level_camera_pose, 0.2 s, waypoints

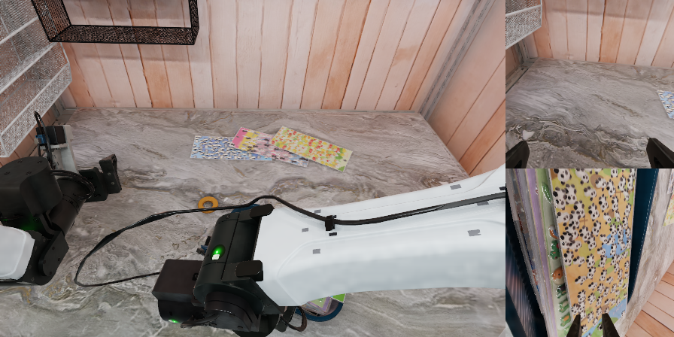R 70 434 215, 33 75 57, 33 -66 68, 15. L -309 408 422, -11 19 98, 99 -6 12, 91. Camera 534, 2 70 71, 100 -4 0
R518608304533575557533434568015 L423602355489519598599494512091

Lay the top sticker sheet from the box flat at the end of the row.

R518613303538571559529430565017
